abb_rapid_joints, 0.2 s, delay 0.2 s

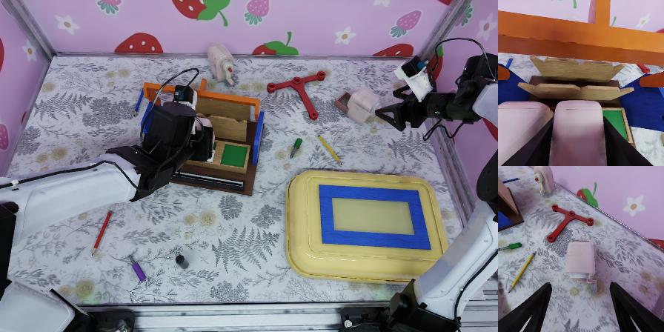R joints -23 122 90 -32 -47 -56, 493 -380 101, 57 55 -62, 70 -71 1, 80. L joints -34 97 52 6 -14 -18, 400 94 107, 76 -21 -62, -19 -98 10, 56. Camera 0 -3 696, 47 -3 -88, -2 -100 3
T_ROB_R: MoveAbsJ [-22.9,121.7,89.7,-31.7,-46.5,-56.4], vmax, fine, tool0;
T_ROB_R: g_MoveTo 79.7;
T_ROB_L: MoveAbsJ [-33.6,97.0,52.0,5.7,-14.4,-17.7], vmax, fine, tool0;
T_ROB_L: g_MoveTo 55.6;

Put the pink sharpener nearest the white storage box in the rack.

T_ROB_R: g_MoveTo 78.6;
T_ROB_L: MoveAbsJ [-34.4,99.1,49.8,10.4,-15.1,-18.2], vmax, fine, tool0;
T_ROB_L: g_MoveTo 14.4;
